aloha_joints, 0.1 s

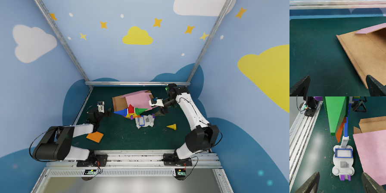R joints 11 95 94 -85 -47 -88, 273 -131 245, -8 72 -68, 99 15 4, 65. L joints -3 88 24 38 1 0, 388 289 79, 90 -5 -44, -5 -100 2, 92. Camera -52 -56 800, 63 -2 -78, -1 -100 2
[-0.044, 1.528, 0.416, 0.656, 0.021, -0.008, 1.00, 0.193, 1.652, 1.632, -1.488, -0.819, -1.541, 0.71]

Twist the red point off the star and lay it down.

[-0.044, 1.528, 0.416, 0.656, 0.021, -0.008, 1.00, 0.359, 1.635, 1.808, -1.475, -0.861, -1.264, 0.71]
